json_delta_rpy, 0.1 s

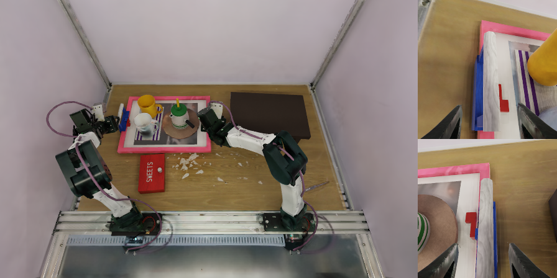R 431 2 117, 82 7 -57, 1 -99 -12, 35. L 423 448 114, 82 -14 -56, 2 -97 26, 39. Camera -173 16 950, 51 0 -86, 0 -100 0

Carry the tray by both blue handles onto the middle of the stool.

{"right": {"position": {"x": 5.0, "y": 0.5, "z": -5.0}}, "left": {"position": {"x": 6.1, "y": -0.9, "z": -1.8}, "rotation": {"roll": -0.4, "pitch": -0.3, "yaw": 0.1}}}
